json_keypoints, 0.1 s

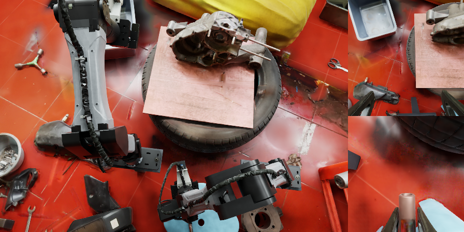R -52 57 116, 48 14 -86, 29 -96 0, 27. L 279 290 534, 50 -1 -87, -1 -100 0, 93. Camera -142 80 1066, 36 4 -93, 12 -99 0
{"right": {"points": [-109.7, 40.4, 219.3, -58.6, 79.7, 115.5, -45.2, 35.0, 115.6]}, "left": {"points": [219.7, 290.7, 637.9, 278.4, 232.9, 533.8, 280.0, 346.1, 533.5]}}

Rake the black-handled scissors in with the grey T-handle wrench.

{"right": {"points": [-109.6, 40.5, 219.4, -57.4, 75.8, 115.5, -46.4, 38.9, 115.6]}}
